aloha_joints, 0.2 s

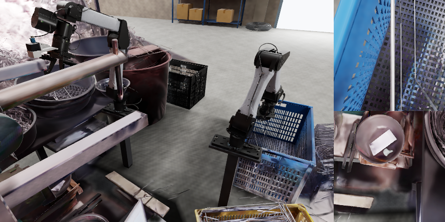R joints -13 77 99 -83 -6 -11, 278 -359 716, 48 -1 -88, -2 -100 0, 95. L joints 165 120 54 0 -15 -28, -402 373 338, -45 -14 -88, -28 96 -1, 19. Camera 744 374 1013, -75 -40 -52, -47 88 0
[2.882, 2.098, 0.941, 0.008, -0.256, -0.493, 0.20, -0.233, 1.346, 1.722, -1.455, -0.097, -0.190, 1.00]

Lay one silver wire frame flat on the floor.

[2.883, 2.109, 0.948, 0.025, -0.260, -0.499, 0.14, -0.233, 1.346, 1.722, -1.455, -0.097, -0.190, 1.00]
